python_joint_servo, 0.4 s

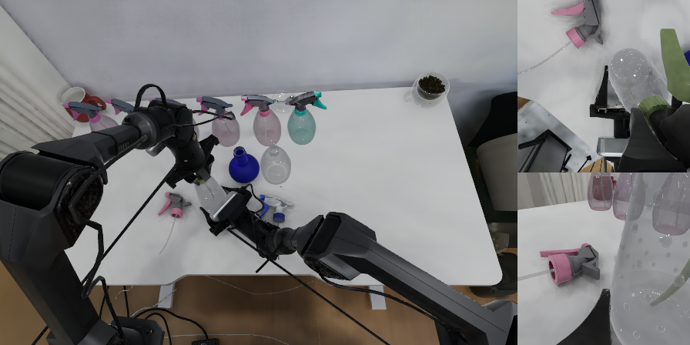R joints 56 174 -105 9 -52 -5, 359 203 27, 62 75 -24, 77 -64 0, 73. L joints -15 117 -73 2 49 -68, 361 203 172, 1 0 -100, 76 -64 1, 28. Camera 2 -1 850, 47 9 -88, 0 -100 -10
right.servo_j([0.971, 3.034, -1.831, 0.161, -0.904, -0.079])
right.gripper.move(0.073)
left.servo_j([-0.258, 2.034, -1.274, 0.028, 0.864, -1.183])
left.gripper.move(0.028)

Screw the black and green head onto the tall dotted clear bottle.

right.servo_j([0.972, 3.036, -1.834, 0.163, -0.910, -0.082])
right.gripper.move(0.064)
left.servo_j([-0.254, 2.042, -1.271, 0.014, 0.855, -1.858])
left.gripper.move(0.021)
